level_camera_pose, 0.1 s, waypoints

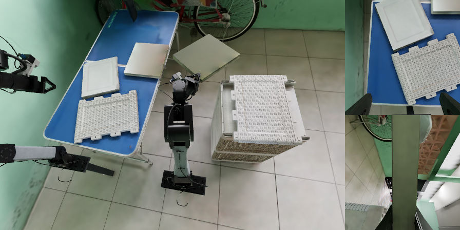R 77 709 565, 59 7 80, 1 -100 7, 25. L -622 558 440, 10 88 47, 98 -2 -18, 92. Camera 864, -8 90 44, 100 9 0
R519677391559507580501400507025 L344640360510588547598498482092

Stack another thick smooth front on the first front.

R502679404541508591502400507000
